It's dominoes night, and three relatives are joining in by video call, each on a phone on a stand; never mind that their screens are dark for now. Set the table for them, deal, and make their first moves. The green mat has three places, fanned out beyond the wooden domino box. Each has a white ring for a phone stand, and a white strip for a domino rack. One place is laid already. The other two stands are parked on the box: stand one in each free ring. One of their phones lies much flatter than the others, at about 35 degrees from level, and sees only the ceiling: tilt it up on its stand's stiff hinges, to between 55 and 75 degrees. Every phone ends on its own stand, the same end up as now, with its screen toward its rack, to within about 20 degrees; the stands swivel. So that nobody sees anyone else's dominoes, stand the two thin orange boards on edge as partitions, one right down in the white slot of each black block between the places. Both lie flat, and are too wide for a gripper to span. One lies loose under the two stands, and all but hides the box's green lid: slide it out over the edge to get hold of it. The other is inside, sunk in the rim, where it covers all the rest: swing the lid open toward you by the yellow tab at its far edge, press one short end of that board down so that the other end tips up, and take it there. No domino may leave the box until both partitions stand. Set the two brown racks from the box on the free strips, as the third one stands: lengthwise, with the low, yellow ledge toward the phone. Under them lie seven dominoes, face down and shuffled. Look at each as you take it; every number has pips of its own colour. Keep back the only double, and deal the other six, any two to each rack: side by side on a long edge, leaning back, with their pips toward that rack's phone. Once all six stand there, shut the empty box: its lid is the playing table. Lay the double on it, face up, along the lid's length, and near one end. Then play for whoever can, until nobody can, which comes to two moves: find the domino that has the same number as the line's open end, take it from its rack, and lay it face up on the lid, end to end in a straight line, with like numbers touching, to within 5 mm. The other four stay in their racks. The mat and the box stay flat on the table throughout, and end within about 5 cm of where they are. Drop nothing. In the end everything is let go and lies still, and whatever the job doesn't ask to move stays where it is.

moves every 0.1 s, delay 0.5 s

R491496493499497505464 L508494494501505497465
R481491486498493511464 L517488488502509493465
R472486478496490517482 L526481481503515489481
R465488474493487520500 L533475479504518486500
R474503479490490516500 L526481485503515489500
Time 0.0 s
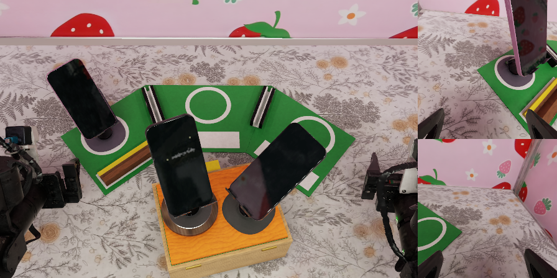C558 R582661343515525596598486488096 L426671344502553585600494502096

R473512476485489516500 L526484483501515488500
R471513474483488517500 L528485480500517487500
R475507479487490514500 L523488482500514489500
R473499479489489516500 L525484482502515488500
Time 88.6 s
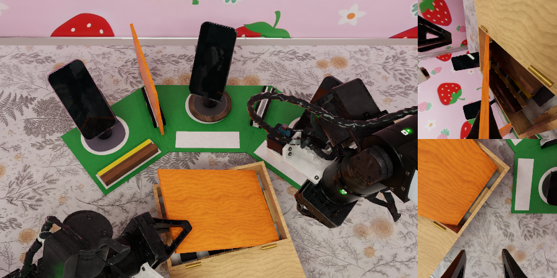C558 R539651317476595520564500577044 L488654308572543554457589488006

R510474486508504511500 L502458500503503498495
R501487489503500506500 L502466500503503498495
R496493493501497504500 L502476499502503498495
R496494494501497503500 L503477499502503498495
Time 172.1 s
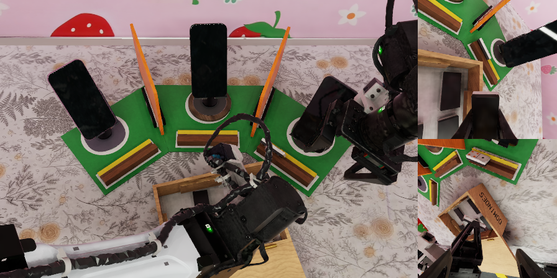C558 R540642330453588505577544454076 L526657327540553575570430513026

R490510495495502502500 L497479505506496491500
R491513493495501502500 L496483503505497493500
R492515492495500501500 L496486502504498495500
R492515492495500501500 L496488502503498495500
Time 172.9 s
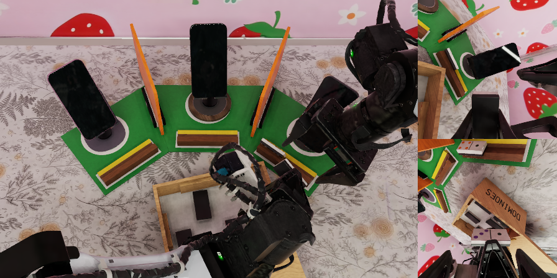C558 R533647331448585501566541437076 L531653329541533585556417505026

R496508492495499500500 L499493499
R497507492496499500500 L500493499
R497507492496499500500 L500495500
R498507492496499500500
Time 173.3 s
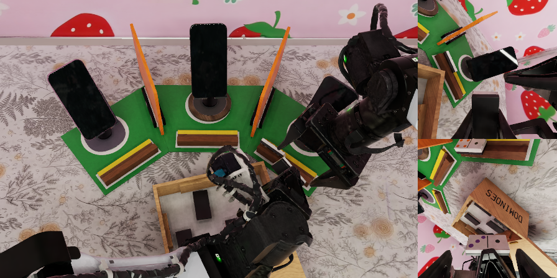C558 R532649331447585502566542437076 L531652330540531586554416505026

R498506493496499500500
R499505494497499501500
R499503496
R500501498
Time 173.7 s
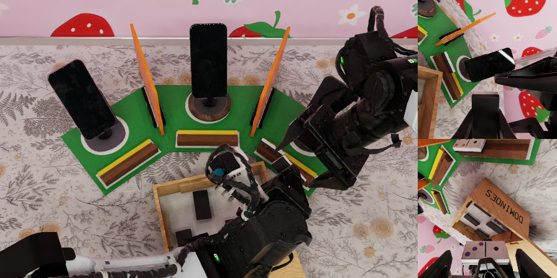C558 R531649331448585501566541437076 L530650330541530586553415504026

hold
hold
hold
R501499501500500500469
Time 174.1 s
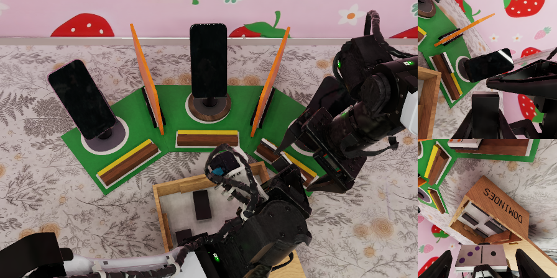C558 R531651330447585498566540436076 L530650330541529586553415504026

R501499501500500500469
R501499501500500500484
R502500499500500499492
R501499499500500499492
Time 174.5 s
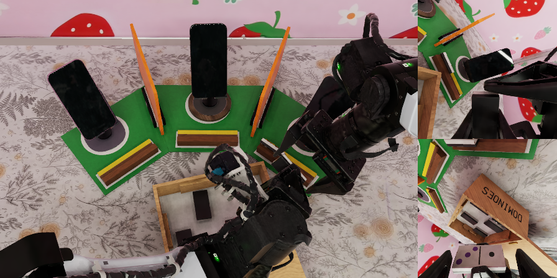C558 R531651329447585498566540436069 L530650330541530586553415504026

R501499499500500499492
hold
hold
hold
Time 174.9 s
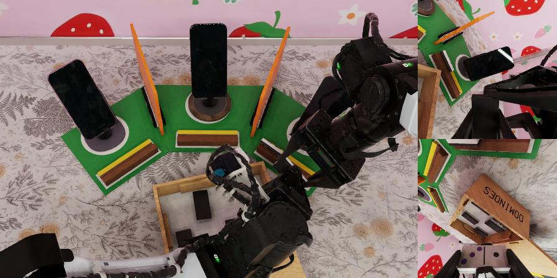C558 R531651330446584498566541436053 L531650329542530586553415504026

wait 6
L500501500500500500516
L500501500500500500516
L495497490500500500511
R498499504 L490494479
R503504511506501495490 L481496473495501504500
R508509518509502489490 L475499470490503508500
R511513523512504483490 L471507477484504512500
R512515525514505480490 L469518481480505515500
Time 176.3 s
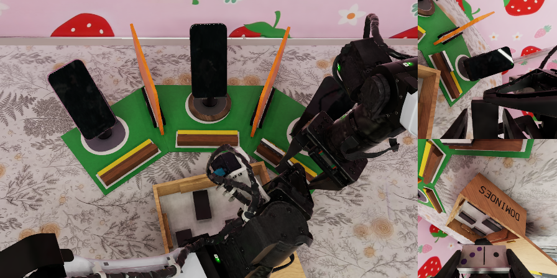C558 R531651328448585496566538435053 L530650329541530586553415504041

R512517526514506478490 L471529482477507518500
R513519526514507477490 L471533485475507520500
R513522526514507476490 L473529486475507519500
R513526525514508476490 L474522485475507517500
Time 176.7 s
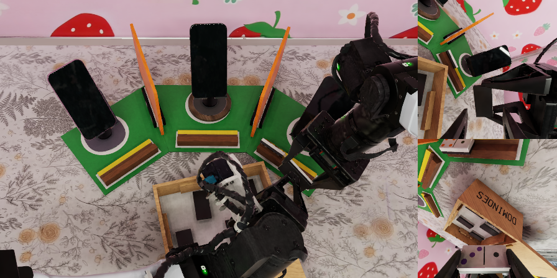C558 R534653331455589501569535437053 L525644322542535584557418506041

R513530525513508475490 L474520484475507517500
R514530525513508475490 L473519483475507517500
R515531528514508475490 L473520482475508518500
R516532529515508475490 L472521480475508519500
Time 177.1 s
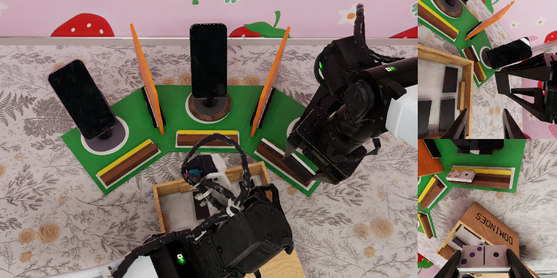C558 R536656336475596514574529439053 L517649319537558573572432517041

R516534527514508477490 L471524479475508520500
R514535525513507480490 L471528478474508521500
R511524519510506487490 L469532477473508522500
R508513513508505492490 L467532476472508522500
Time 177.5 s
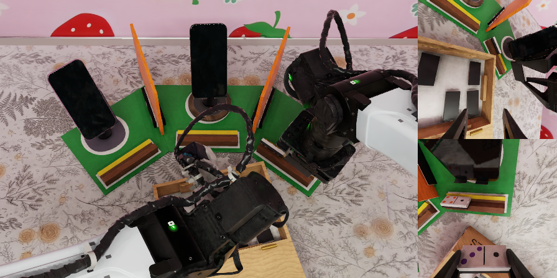C558 R538664342498597525577517439053 L511651317531576557581448525041

R505504509507504496490 L467530476474507520500
R504503506505503497490 L470527476476506518500
R503504503504502497490 L474524477479505515500
R503504502503502498490 L481519482484503511500
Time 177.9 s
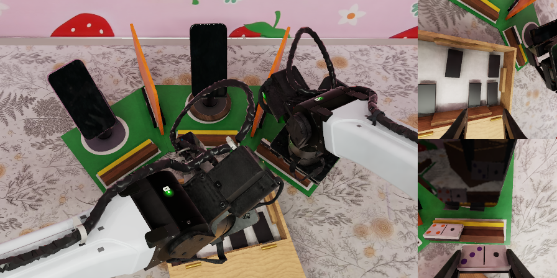C558 R541674348518593532578507437053 L505653314521589539590467527041

R502504501502502498490 L485518485487502509500
R500502501 L487518488489501508500
R500502501 L488518490489501507500
R500502500 L489518491490500507500
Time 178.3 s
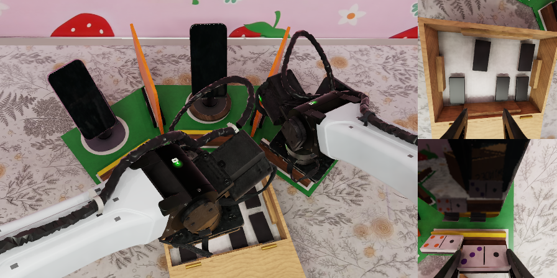C558 R542675350521591536577507436053 L497658310507598519596488525041

R501503499 L489518491490500507500
R501503499 L490517491490500506500
R500502499 L490516491491500506500
L492513492492499505500
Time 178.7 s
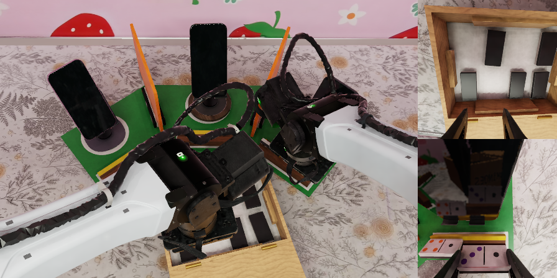C558 R543675350523590538576508435053 L495661308503599513597494523041

L493511493493499504500
L494510493494498504500
L494510494494498504500
L494510494494498504500
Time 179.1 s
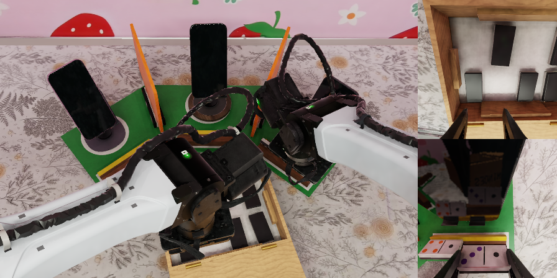C558 R543676350523590537576508435053 L493663308500600509598498522041

L495509494495498503500
L496505496497498502500
L498501497
L498501498
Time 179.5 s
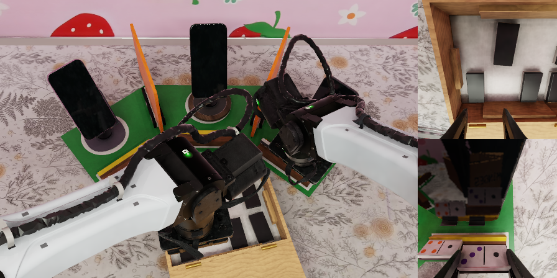C558 R543676350523590537576507435053 L493664307499600508598499522041

hold
hold
hold
R500504499499499500490 L498509499498499502494
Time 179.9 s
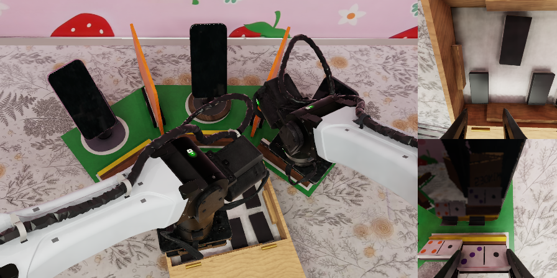C558 R543676350523590537576507435053 L492666306496600504597503522041

R499507499497499499490 L496516499497499504494
R499510498496499499490 L496520499496499505500
R499510498497499499490 L496518499496499505500
R498506500498499499490 L496515499497499504500
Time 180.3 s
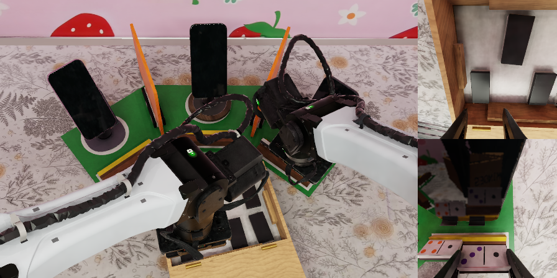C558 R543676350523590537576507435053 L492666306496600504597503523041

R498503500 L497511499497499503500
R498504500499499500490 L497510499498500503500
R498504500498499500490 L497511498498500503500
R499505500 L497510498498500503500
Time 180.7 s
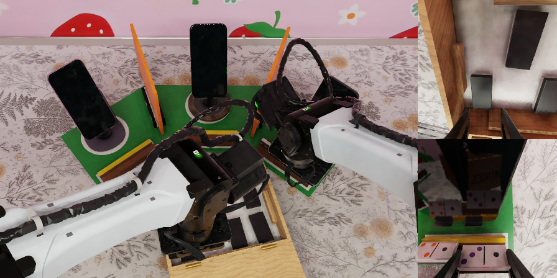C558 R543679349525591534576504435053 L491670306492600500597508524036

R499505500 L497510498498500503500
R498502501 L498508499
R498501501 L498506499
R498501501 L499503499
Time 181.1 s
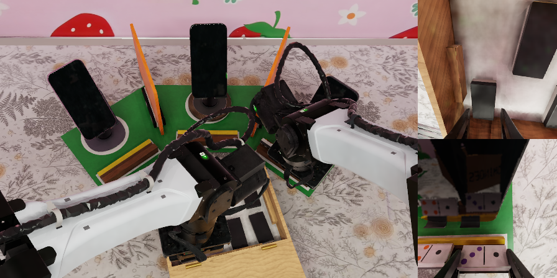C558 R543681349525591533576502435053 L490674306489599498596511524036

R498501501 L499502499
R498501501 L499502499
R498501501 L499502499
L499502499
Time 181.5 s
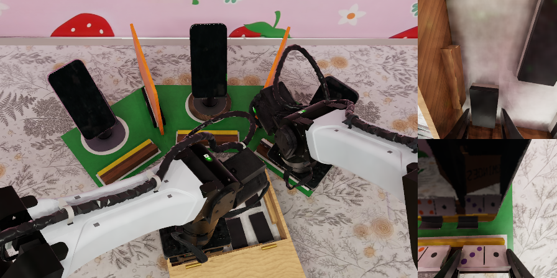C558 R543681349526591532576502435053 L490676305487599496596513524036

L499502500
L499502500
hold
R499499500499500500514 L499501500500500500484
R499499500499500500511 L499501500500500500484
R499499501500500500507 L499500500500500500491
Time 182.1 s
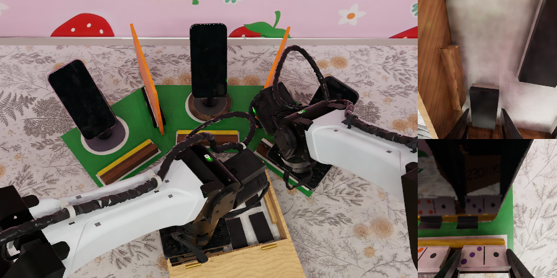C558 R543682348526591532576501435053 L490676305487599496596514525036

R500498501 L500500500500500500493
R501497500 L500500500500500500493
R501497500 L500500500500500500493
R501498500
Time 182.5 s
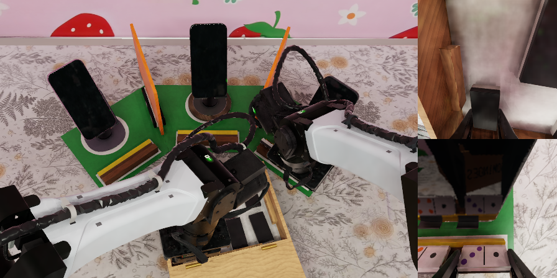C558 R543682349525592532576502436064 L490676305487599496596514524027

R500498500
R500498501
R500498501
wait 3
L499489500
L499477500
R500487502503500501500 L499463500
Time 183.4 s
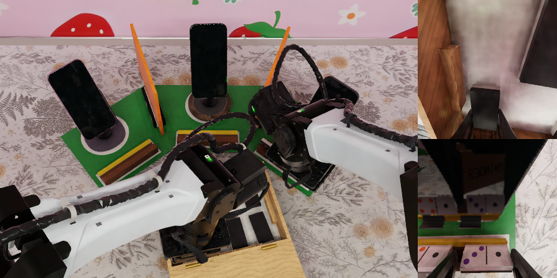C558 R543682349525592532576502436064 L490676305487599496596514524027

R499475504506500503500 L501451501
R496462506508500505500 L505454507507499492490
R493450507509500508500 L505460510512497487490
R484448501504500514513 L507468514516496483490
R477453493497500519513 L513474520520495480490
R472463485491499523507 L519479526522495478490
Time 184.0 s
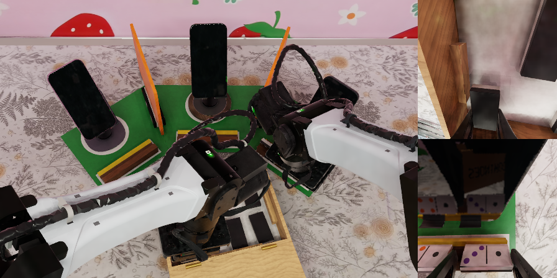C558 R543681349525592532577502436064 L490671306486599495596515524027

R472471479487498525500 L523480530523494477490
R473475476485498526500 L526478533525494476490
R473474476484498528500 L528475535526494475490
R474472479485499529500 L530472535527494475490
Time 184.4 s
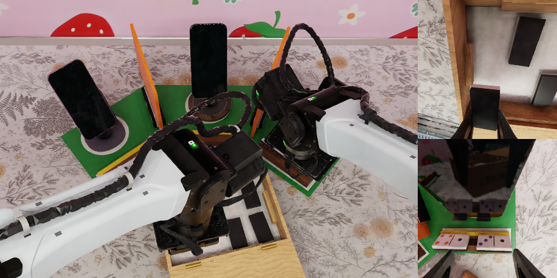C558 R538666351514592537576514436076 L490663307498600506596500528027

R474471480485499529500 L531469536527494474490
R471471479486498529500 L533467537528493473490
R469470478486498529500 L533465537528494473490
R467471476485498529500 L534462538528494473490
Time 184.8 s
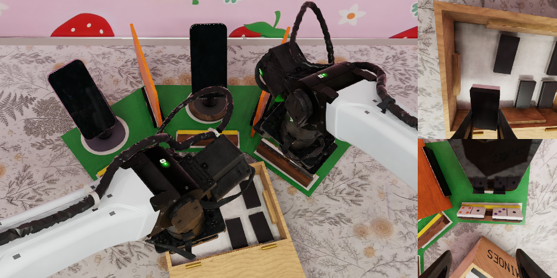C558 R530660346493597524574521436076 L493664312513597522593480531027

R466472476485498529500 L534459539529494472490
R473477481489498523500 L529459532524495477490
R474484483490498520500 L527457529523496477490
R475488486492499518500 L526456527522496478490
